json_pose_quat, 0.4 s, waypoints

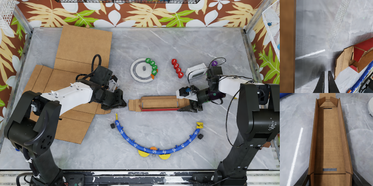R 326 -183 13, -2 77 -64, 100 3 0, 60. L 318 64 16, 2 -57 -82, 2 -82 57, 2. Camera -4 -2 854, 41 -1 -91, -1 -100 0
{"right": {"position": [0.326, -0.183, 0.013], "rotation": [0.302, -0.631, -0.651, -0.296], "gripper": 0.060}, "left": {"position": [0.318, 0.064, 0.016], "rotation": [0.301, 0.953, 0.015, 0.005], "gripper": 0.002}}

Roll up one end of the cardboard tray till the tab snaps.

{"right": {"position": [0.326, -0.187, 0.011], "rotation": [0.290, -0.633, -0.656, -0.291], "gripper": 0.056}, "left": {"position": [0.318, 0.053, 0.014], "rotation": [0.300, 0.954, 0.015, 0.004], "gripper": 0.017}}
